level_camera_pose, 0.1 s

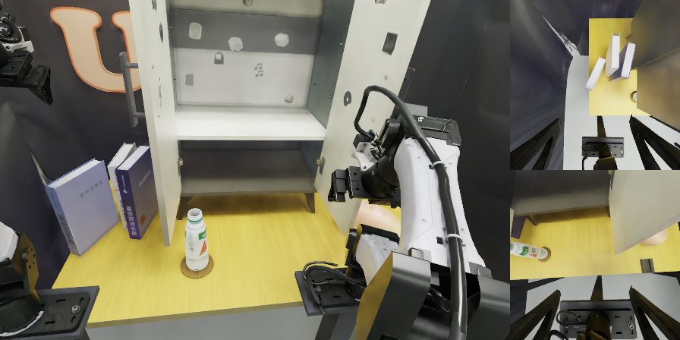R 237 349 481, -11 83 55, 99 7 9, 92. L -454 193 538, -7 89 45, 99 1 14, 92. Camera 683, 4 52 85, 100 -7 0
R559587370489583555599507509092 L387548385493589545599501514092

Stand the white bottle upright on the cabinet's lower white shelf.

R552591373477583551597514522092
